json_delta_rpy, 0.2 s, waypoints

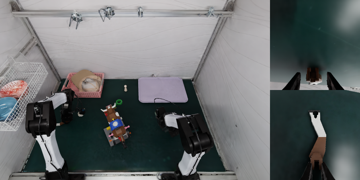R 283 -346 20, 18 -63 -76, -96 -29 1, 18. L 358 404 20, -12 33 -94, -93 -36 -1, 45. Camera -125 -61 900, 65 -1 -76, -1 -100 0

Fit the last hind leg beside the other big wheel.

{"right": {"rotation": {"roll": -0.1, "pitch": -0.1, "yaw": -0.1}, "grip": 0.00}, "left": {"position": {"x": 3.0, "y": -0.3, "z": 0.0}, "rotation": {"roll": 0.0, "pitch": -0.7, "yaw": 0.0}, "grip": 0.50}}
